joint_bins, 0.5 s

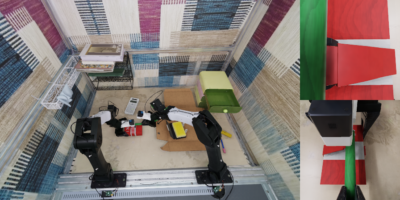R joints 41 120 85 -19 -35 -37, 326 101 84, -2 75 -66, 100 1 -3, 13. L joints 1 107 62 -44 29 90, 312 223 20, 0 -50 -87, -100 0 0, 79. Camera -109 46 883, 63 0 -78, -3 -100 -3

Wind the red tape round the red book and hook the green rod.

123 139 146 118 125 122 0 128 129 128 128 128 128 101
